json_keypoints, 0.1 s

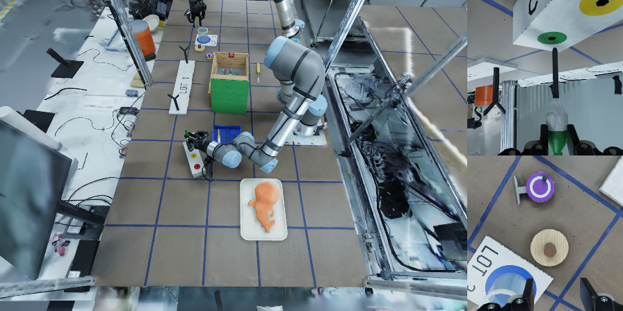R 704 -390 190, 1 0 -100, 83 56 1, 46. L 662 548 157, 74 -59 -31, 62 78 1, 21. Camera 455 1131 1014, -2 -48 -87, -100 -1 3
{"right": {"points": [702.9, -390.5, 309.6, 676.5, -408.6, 189.4, 731.0, -371.9, 189.8]}, "left": {"points": [573.0, 618.7, 194.5, 675.2, 563.8, 157.4, 649.5, 531.7, 157.1]}}

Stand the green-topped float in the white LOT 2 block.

{"right": {"points": [702.9, -390.5, 309.6, 676.3, -408.7, 189.4, 731.1, -371.8, 189.8]}, "left": {"points": [573.0, 617.6, 190.7, 668.6, 554.5, 153.5, 656.1, 538.9, 153.4]}}
